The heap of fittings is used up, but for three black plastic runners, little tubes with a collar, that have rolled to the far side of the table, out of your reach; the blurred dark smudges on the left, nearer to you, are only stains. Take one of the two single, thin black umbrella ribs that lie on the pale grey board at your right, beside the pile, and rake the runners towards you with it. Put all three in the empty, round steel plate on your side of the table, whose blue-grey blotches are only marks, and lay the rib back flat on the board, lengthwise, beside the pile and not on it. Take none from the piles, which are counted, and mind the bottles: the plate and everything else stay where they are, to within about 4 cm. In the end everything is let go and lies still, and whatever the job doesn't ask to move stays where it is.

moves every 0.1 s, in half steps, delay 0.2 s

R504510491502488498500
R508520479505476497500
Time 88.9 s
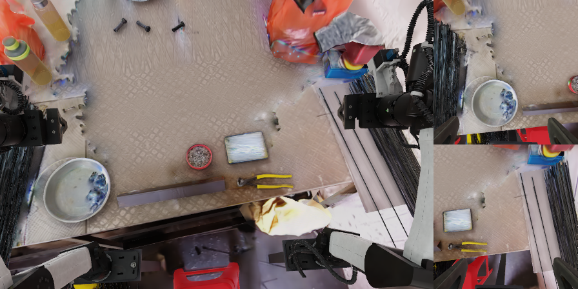C567 R575642332495587549600504505094 L403637320496587548600501506094

R522542453505470495491
R531548435509466496491
R538556420509466496487
R543562417509466496492
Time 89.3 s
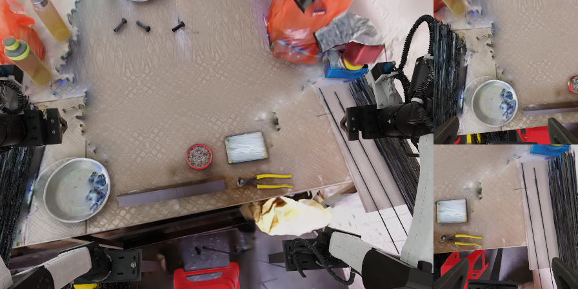C567 R579649327493589545599502510088 L403637320496587548600501506094

R542564421507468495489
R541564427507470493493
R538560434507470493490
R539558436508470491494
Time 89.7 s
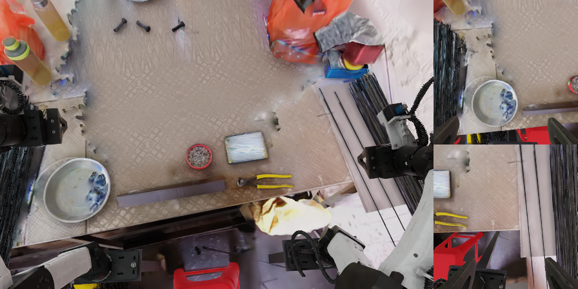C567 R589662310492590542599501516074 L403637320496587548600501506094

R545556438506470489491
R549558438507470487493
R554562435503470486490
R559570430500472488493
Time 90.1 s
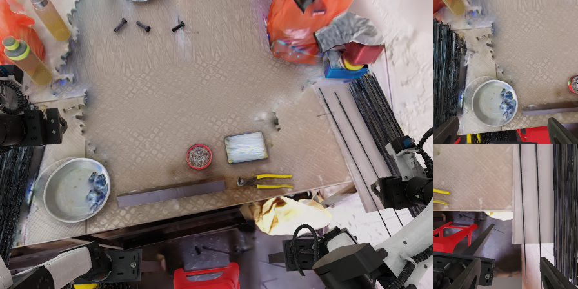C567 R599674297493592539598499520063 L403637320496587548600501506094

R563578421498474489489
R567584411496476491492
R558582414495480495490
R551578418494486499493
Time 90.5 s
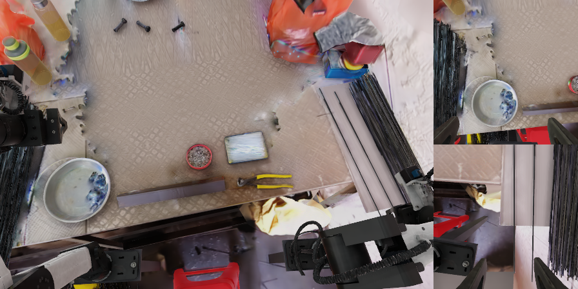C567 R610686283495593537597495524050 L403637320496587548600501506094

R535562436496490501492
R523550447497494504500
R504534468500498508500
R491526482504502513500
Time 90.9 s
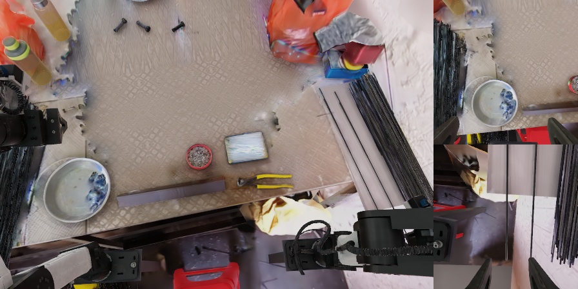C567 R619698269494594533597497526039 L403637320496587548600501506094

R483514495506502513500
R482508500506500511500
R481504502504500509500
R481502504504500509500
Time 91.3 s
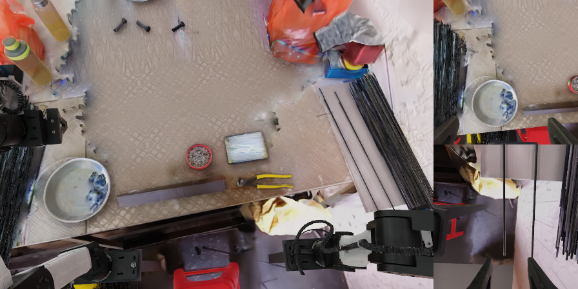C567 R621702266493594533597498525038 L403637320496587548600501506094

R481502504504500509500
R479502504504500511500
R479502504504500511500
R481502504504500509500
R483500505504500509500
R485498505505500507500
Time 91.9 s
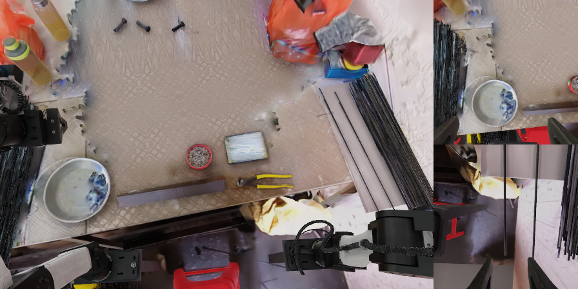C567 R620702265492594533597499525038 L403637320496587548600501506094

R489496506503500505500
R493496507
R497496505
R499498504
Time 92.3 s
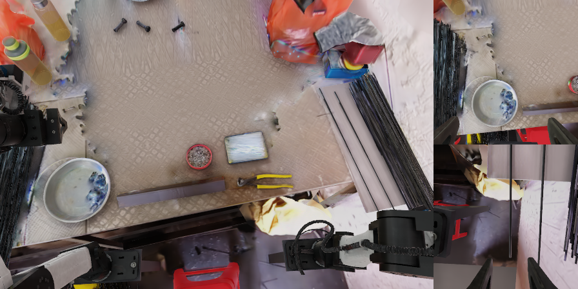C567 R618702265490594533597502525038 L403637320496587548600501506094

R501498504
hold
hold
hold
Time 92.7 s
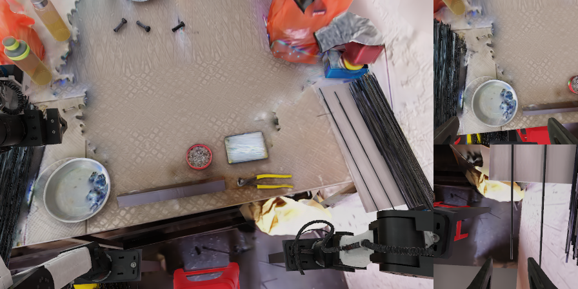C567 R618702266489593534597502525038 L403637320496587548600501506094

R515510499499500494500
R529522498498502487500
R535538497498502487500
R542550496497502485500
R537558497498500487495
R531558498498500489495
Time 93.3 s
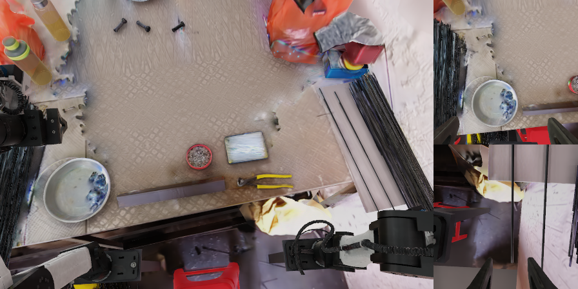C567 R618705266489593535597502525038 L403637320496587548600501506094

R527552497498500491500
R525546499498500491500
R518536500499500494500
R510528500498500498500
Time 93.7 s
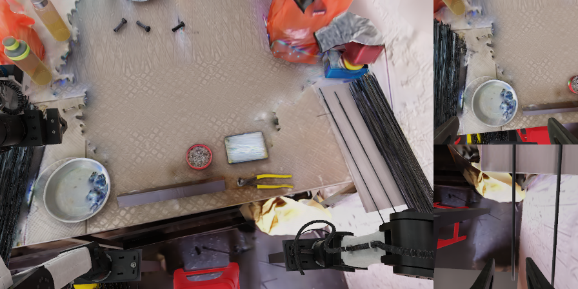C567 R618713266488593535597503525034 L403637320496587548600501506094

R512518500
R515514499
R518510500
R518510500497500493500
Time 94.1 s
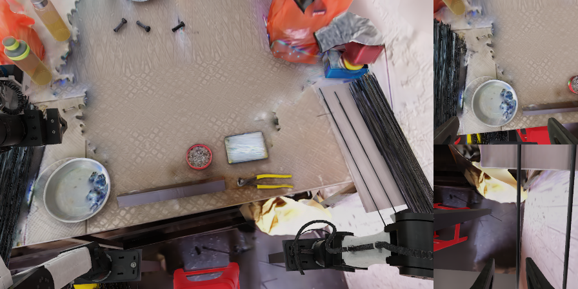C567 R617716266487593535597504525034 L403637320496587548600501506094

R516510499
R516510499
R515508499
R511506498
R507504497
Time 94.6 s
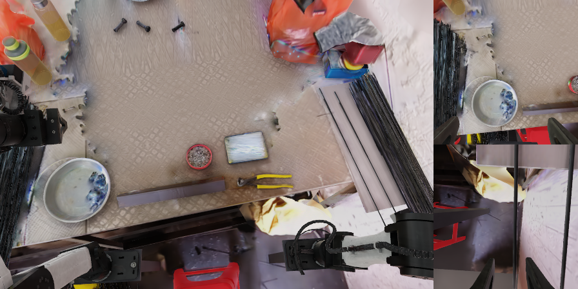C567 R618716267488593535597502525034 L403637320496587548600501506094

R502502498
hold
hold
hold
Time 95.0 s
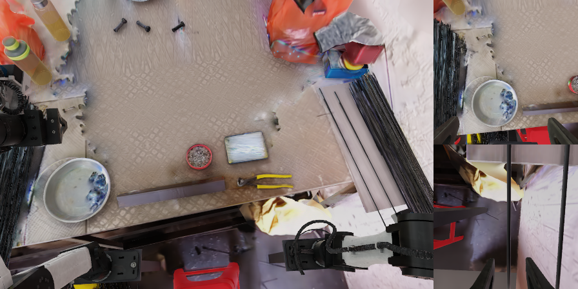C567 R619717266490593535597501525034 L403637320496587548600501506094

R498500498500500502466
R498500498500500502466
R498500498500500502487
hold
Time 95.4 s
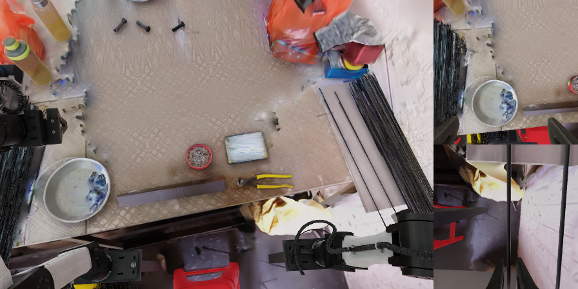C567 R619717267490593535597501525009 L403637320496587548600501506094

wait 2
R477472502502502513497
R456446506504502523497
R460410518504506521497
R474382527504508511497
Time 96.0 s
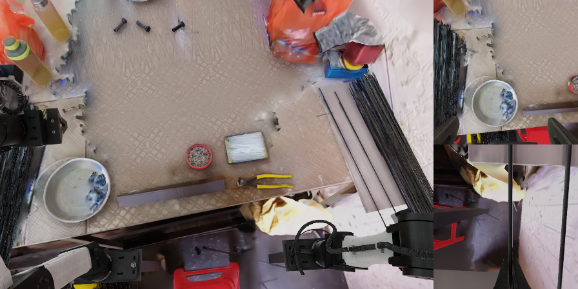C567 R618716267488593535597503525004 L403637320496587548600501506094

R478388569503502496497
R473408607506496491497
R459434635510490492497
R461448637512490492497
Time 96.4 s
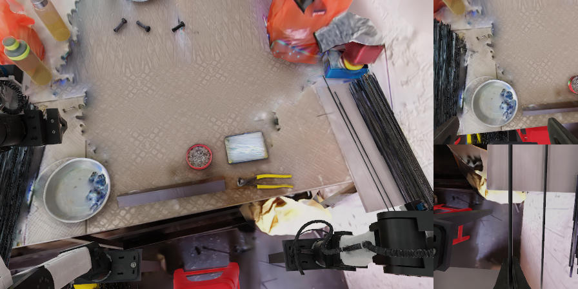C567 R617703272488593534596503526004 L403637320496587548600501506094

R459458633512494490497
R464462631513498486497
R467464634517502477497
R470468633520506473497
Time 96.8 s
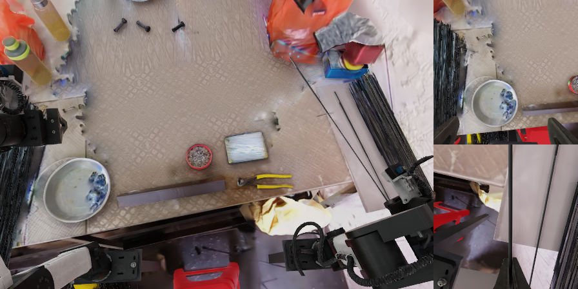C567 R608697293486594532591500540004 L403637320496587548600501506094

R468472628523510468497
R469474626525514466497
R467472626530518463497
R466468628534520460497
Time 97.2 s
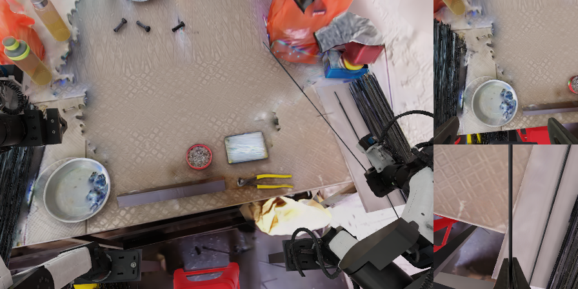C567 R597695312491593535587490548004 L403637320496587548600501506094

R463466627541524459497
R458464630545526458497
R445468634547524458497
R436472638545522460497
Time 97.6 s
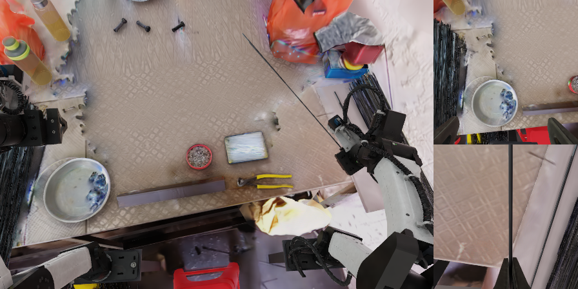C567 R585695328505591541583473549004 L403637320496587548600501506094

R425474640545520460497
R422464648547518460497
R416450657551516461497
R412446656552514463497
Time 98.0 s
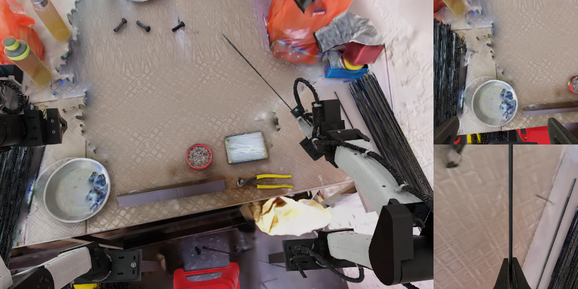C567 R569702342521586546574455550004 L403637320496587548600501506094

R412452648548512463497
R412460637542510462497
R410464633538508463497
R410468627536506462497
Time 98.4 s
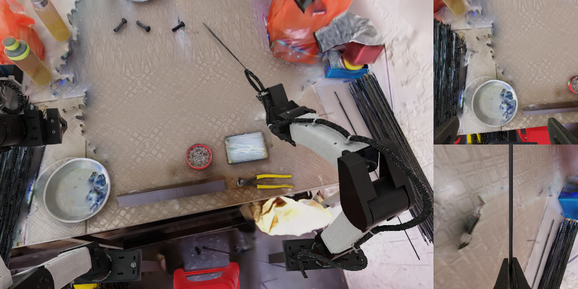C567 R552703362536575556562436546004 L403637320496587548600501506094

R419470608531504467497
R431472590526504473497
R451472570522504480497
R462472558520504483497
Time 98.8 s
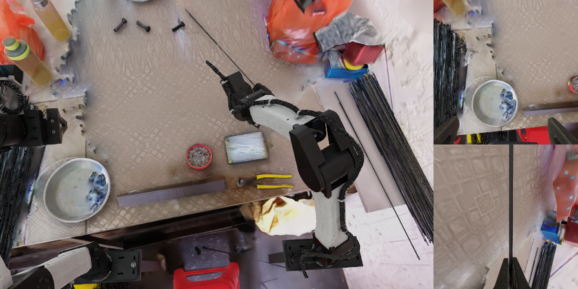C567 R535705381545562564550423539004 L403637320496587548600501506094

R473474546516504489497
R474474540518502493497
R482472527515502495497
R490472518513502494496
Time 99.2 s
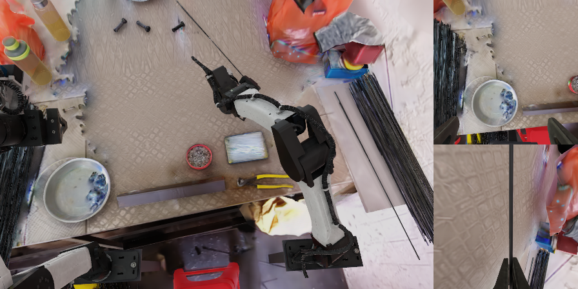C567 R528706389547557567547419536004 L403637320496587548600501506094

R495470517513504496496
R497470516513504496497
R497470516513504496496
R497472514513504496496
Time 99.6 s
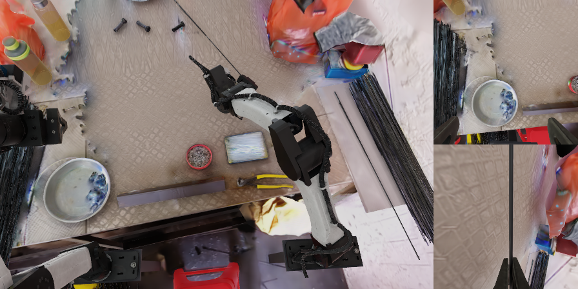C567 R526706390547556568546419535004 L403637320496587548600501506094

R497476514511504496497
R498484510509502498496
R499492506
R499498504
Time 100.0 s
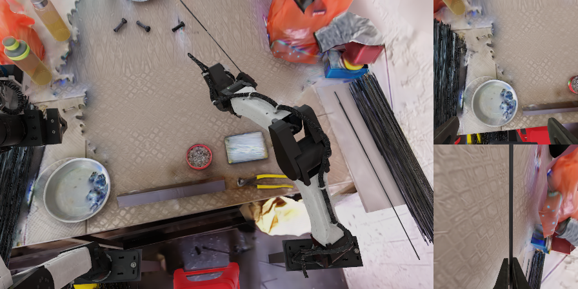C567 R526703391549553569545417532004 L403637320496587548600501506094

hold
R497500504
R497500504
hold
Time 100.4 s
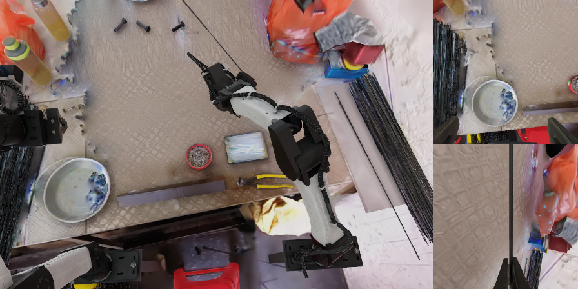C567 R526702392550552569545416531004 L403637320496587548600501506094

hold
hold
hold
hold
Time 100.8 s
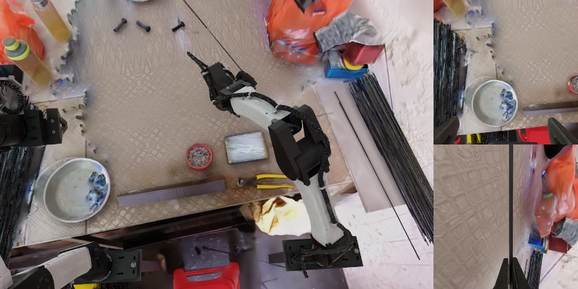C567 R526702392550551570545416530004 L403637320496587548600501506094

R500504498
R500504498
R500512500502502502496
R498520502504502503496
R496538501
R496552499502504502496
R498554498498504500496
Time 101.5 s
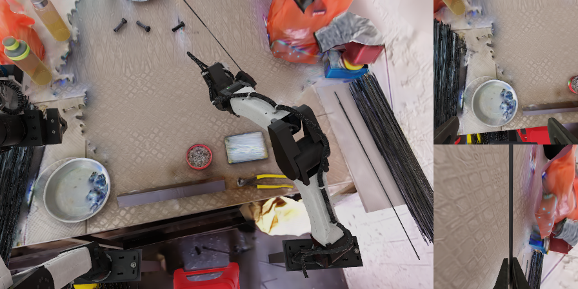C567 R526703393549551571546416529004 L403637320496587548600501506094

R499548496
R498528500500502502496
R495514503502498502496
R493508503502494502496
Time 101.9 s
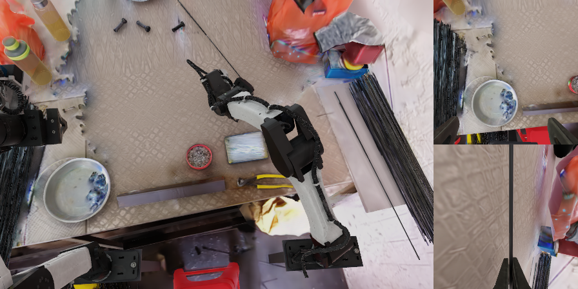C567 R525711393550552570545416530004 L403637320496587548600501506094

R491506504502488502496
R492502498502482502496
R488492498502478502496
R487482495500472502496
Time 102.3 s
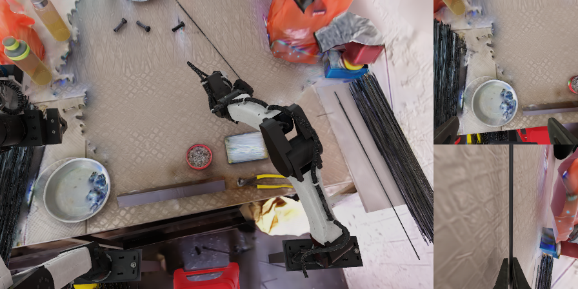C567 R525713393549551571545416529004 L403637320496587548600501506094

R487476495496468501497
R482478500494464501497
R478480506492462500497
R469484522490460498497
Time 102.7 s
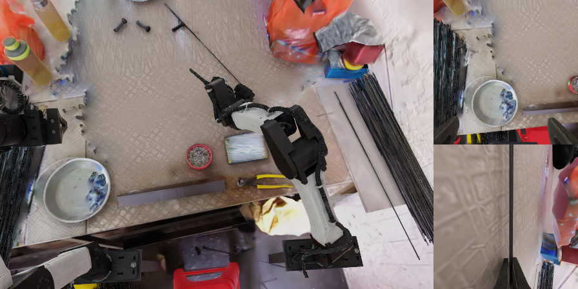C567 R524715391542549576542415532004 L403637320496587548600501506094

R462488535487458495497
R464492548485464495497
R466498557485468493497
R466508560485472493497
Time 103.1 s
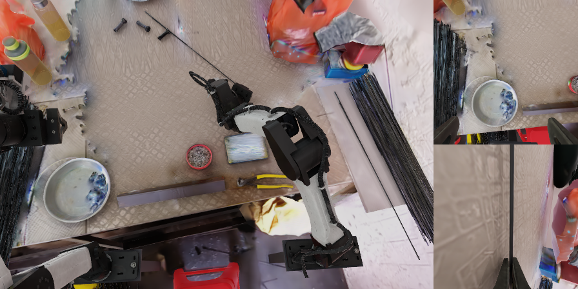C567 R519714394530550581536415539004 L403637320496587548600501506094

R469518555485476495497
R469518553485476495497
R469516551485474495497
R466516550487470495497
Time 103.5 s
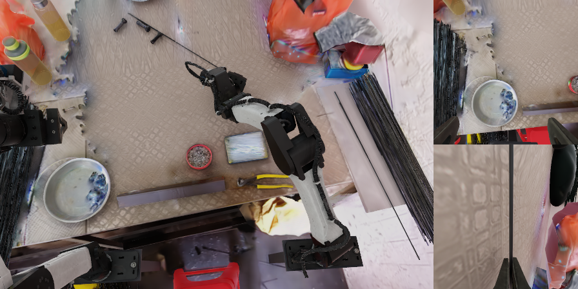C567 R513712404522550584531415543004 L403637320496587548600501506094

R461514551489466496497
R460508549490460498497
R458502547494456499497
R465500534496454499497
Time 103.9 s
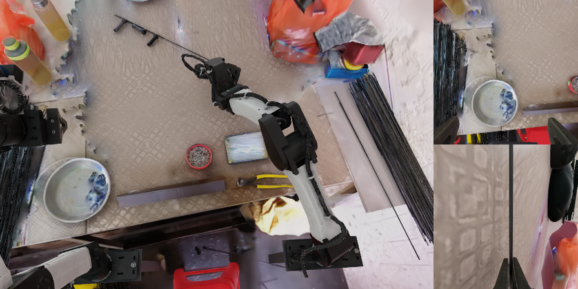C567 R507712413513550586526415546004 L403637320496587548600501506094

R466498526498454500497
R469498512500454500497
R471498502502454500497
R478500489500456502497
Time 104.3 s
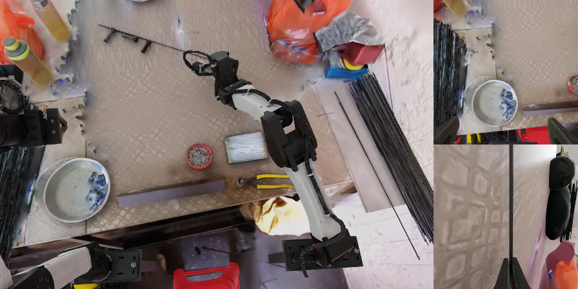C567 R503711417499551586518415550004 L403637320496587548600501506094

R483492482500456500497
R488476477500456498497
R489472471501454496497
R492472468501456496497
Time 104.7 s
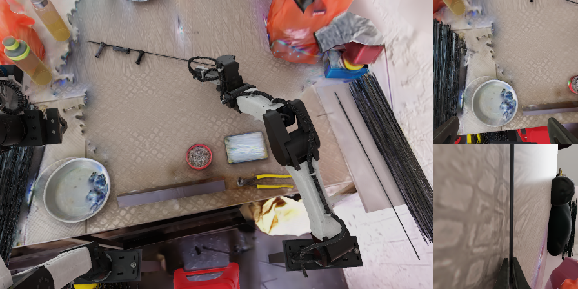C567 R501715416484550585511415552004 L403637320496587548600501506094

R493474464501456496497
R492474460501456496497
R490476457501456496497
R490476457501456496497
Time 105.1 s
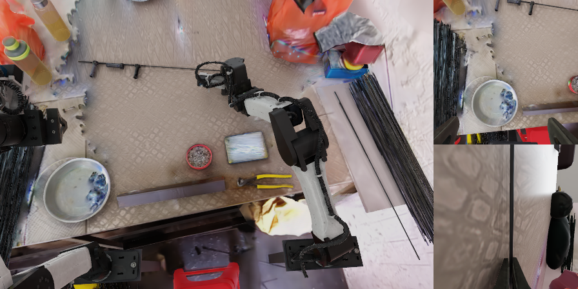C567 R501715411472550582503416553004 L403637320496587548600501506094

R492476456501456496497
R495478454501456496497
R495480452499458496497
R497482455499460496497
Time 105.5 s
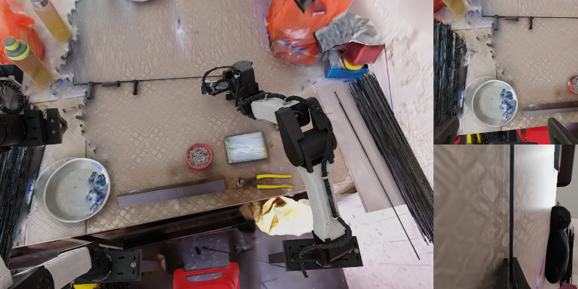C567 R501715406462551577496416554004 L403637320496587548600501506094

R498484457499464496497
R503486464499472496497
R510486471496480497497
R507486477496484497497
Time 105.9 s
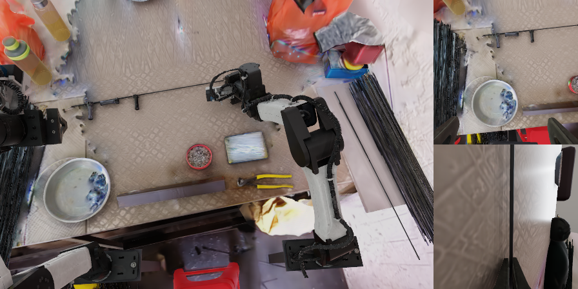C567 R502715401451552571489416553004 L403637320496587548600501506094

R506486481497486495497
R505486483497488495497
R505486483497488495497
R505486483497488495497
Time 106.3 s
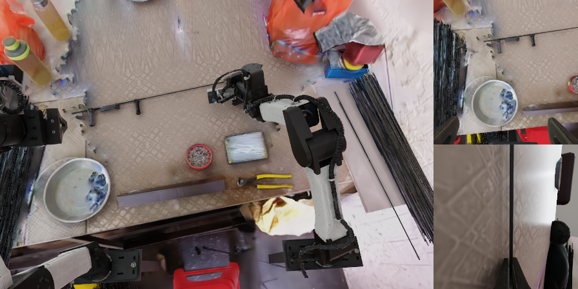C567 R502715400449552569487416553004 L403637320496587548600501506094

R505486483497488495497
R503486486498490498497
R502488492500494498497
R499492496
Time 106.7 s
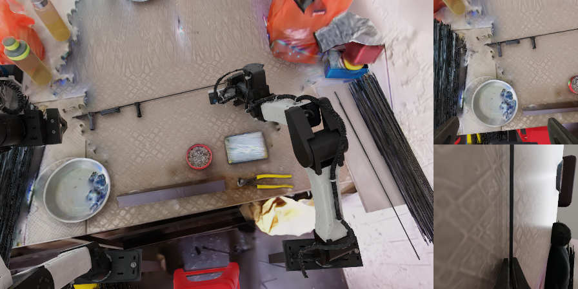C567 R503715398448553567485417554004 L403637320496587548600501506094

R498496498
hold
hold
hold
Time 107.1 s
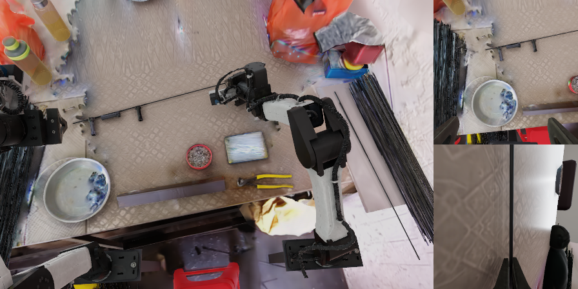C567 R503713397446553565483417553004 L403637320496587548600501506094

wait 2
R512502500492510498497
R524506501484518497497
R545488491474528499497
R561466481465536501497
R590440467462548505497
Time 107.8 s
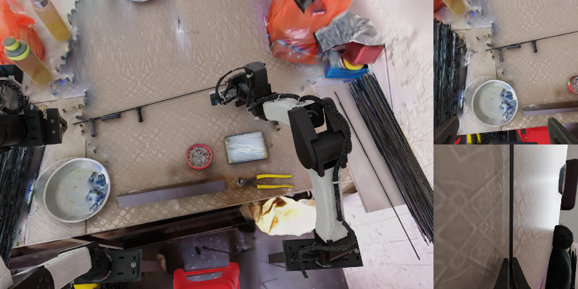C567 R503714396448557564483420557004 L403637320496587548600501506094

R610428450461558511497
R624442429458562514497
R627460415458564516497
R625480403454562515497
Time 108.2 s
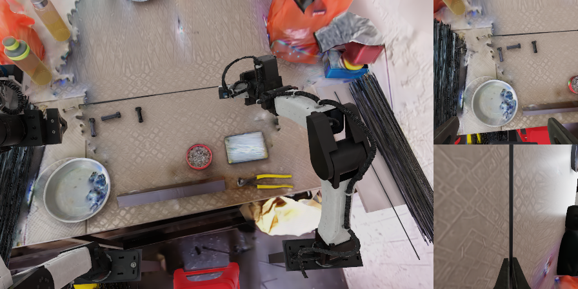C567 R516704389460567563492430571004 L403637320496587548600501506094

R623490396452562515497
R618486397452560517497
R615482394454560517497
R612482390455558520497
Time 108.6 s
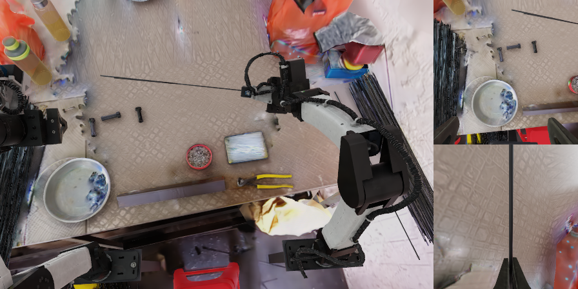C567 R536698374473578557515445582004 L403637320496587548600501506094

R609484383455554522497
R604486378459550522497
R596488376460544525497
R585492372464538528497
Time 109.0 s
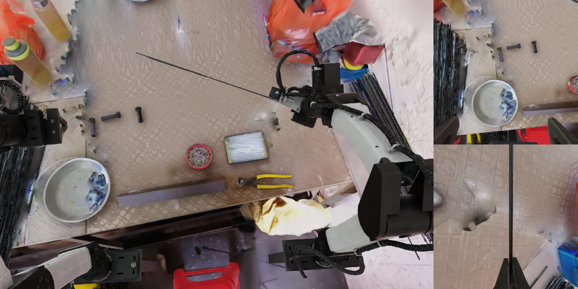C567 R556692358483586548538461584004 L403637320496587548600501506094

R578494373466534530497
R573498368469530533497
R569500367471526533497
R567502369475522532497
